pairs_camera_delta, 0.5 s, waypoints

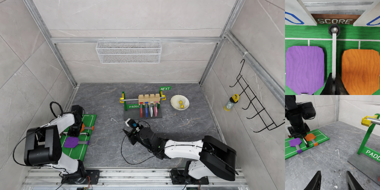R -88 191 774, -74 -30 60, 64 -60 48, 43. L -452 255 896, -41 57 72, 4 -77 63, 5. Camera 890, 0 -64 -77

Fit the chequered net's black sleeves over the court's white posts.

R: position x=+0 y=+0 z=+1 rotation rx=-0.3 ry=-0.3 rz=+0.1 grip=+1 | L: position x=+0 y=+2 z=+2 rotation rx=-0.1 ry=+0.9 rz=-0.6 grip=+10
